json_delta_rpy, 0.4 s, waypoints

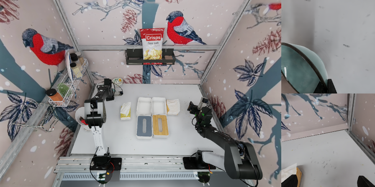R 363 -348 165, 95 -21 -22, -24 -97 -11, 83. L 513 347 77, 46 12 -88, -86 -19 -48, 6. Camera -142 82 873, 66 -1 -75, -1 -100 0

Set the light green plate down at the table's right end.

{"right": {"position": {"x": -8.7, "y": 82.0, "z": 33.7}, "rotation": {"roll": 15.7, "pitch": 21.8, "yaw": 17.2}, "grip": 0.74}, "left": {"position": {"x": -60.8, "y": -97.1, "z": 104.4}, "rotation": {"roll": -0.1, "pitch": -2.0, "yaw": -25.4}, "grip": 0.00}}
